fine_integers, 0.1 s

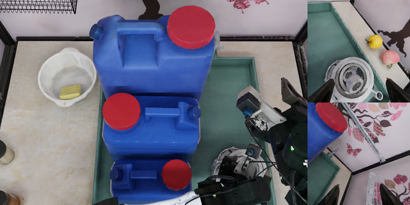R 290 -248 475, 97 1 -24, 20 -59 78, 65. L 205 -276 171, 61 -54 -58, -51 -83 23, 87. Camera -2 -2 1076, 41 0 -91, 0 -100 0
29034,-24771,47525,18771,9654,14828,6534,20549,-27585,17096,24000,-5311,11017,8669

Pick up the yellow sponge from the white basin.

28727,-25131,46988,19200,9456,14892,6586,21192,-24454,21368,24340,-5043,10892,8668
